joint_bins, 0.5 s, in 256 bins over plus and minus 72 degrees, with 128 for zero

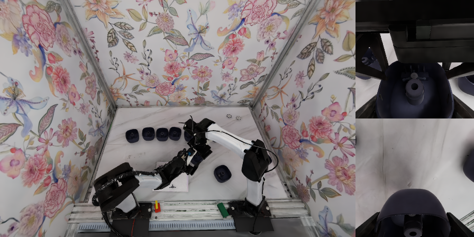R joints 43 113 99 -77 2 93, 268 -53 124, 0 -4 -100, -76 -65 3, 84. L joints -57 88 26 40 -8 -3, 239 -21 119, 62 -69 -36, -75 -67 -1, 83. Camera -126 75 910, 64 -1 -77, -2 -100 0

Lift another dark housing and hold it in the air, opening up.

128 127 127 129 128 127 255 128 128 128 129 128 128 195
